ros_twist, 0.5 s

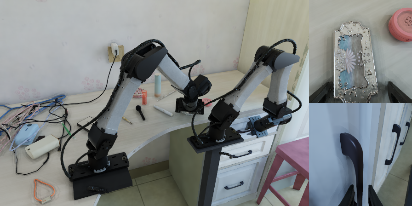R 125 -518 -116, 61 4 -79, -79 0 -61, 23. L 218 -223 14, 56 -31 -77, -48 -88 0, 84. Camera -614 244 605, 82 -29 -50, -33 -94 0

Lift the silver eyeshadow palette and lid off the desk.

right_twist: {linear: {x: 0.000, y: 0.001, z: 0.000}, angular: {x: 0.00, y: 0.00, z: 0.00}}
right_gripper: {position: 0.022}
left_twist: {linear: {x: -0.001, y: 0.000, z: 0.000}, angular: {x: 0.00, y: 0.00, z: 0.00}}
left_gripper: {position: 0.084}
